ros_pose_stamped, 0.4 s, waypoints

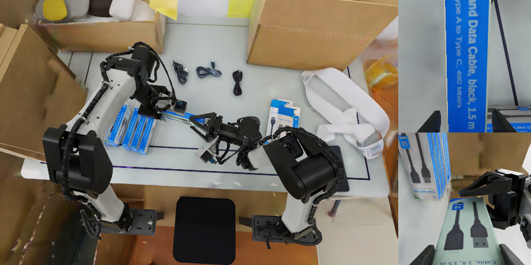R 316 51 127, 26 96 -2, 2 1 100, 62. L 350 148 127, -2 -34 -94, -97 25 -7, 51. Camera 45 20 817, 33 1 -94, 5 -100 0
right_pose: {position: {x: 0.3156, y: 0.0505, z: 0.1265}, orientation: {x: 0.101, y: 0.706, z: 0.695, w: 0.088}}
right_gripper: {position: 0.0616}
left_pose: {position: {x: 0.3500, y: 0.1478, z: 0.1273}, orientation: {x: 0.599, y: -0.782, z: 0.129, w: 0.113}}
left_gripper: {position: 0.0507}

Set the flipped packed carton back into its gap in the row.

right_pose: {position: {x: 0.3153, y: 0.0504, z: 0.1265}, orientation: {x: 0.102, y: 0.704, z: 0.697, w: 0.090}}
right_gripper: {position: 0.0594}
left_pose: {position: {x: 0.3499, y: 0.1470, z: 0.1311}, orientation: {x: 0.597, y: -0.784, z: 0.130, w: 0.115}}
left_gripper: {position: 0.0197}
